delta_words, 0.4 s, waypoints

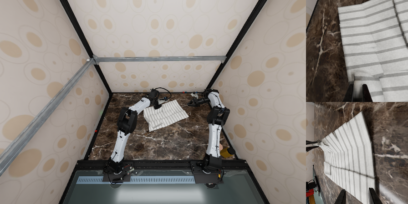R 357 710 561, -79 60 11, 61 77 20, 31. L 76 709 553, 55 76 34, 25 23 -94, 12. Camera 797, 0 77 64, 100 0 0

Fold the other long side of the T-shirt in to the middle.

R right 0 tipleft 1 open 1 L right 22 up 81 near 12 tipaway 12 cw 1 tipright 6 close 12
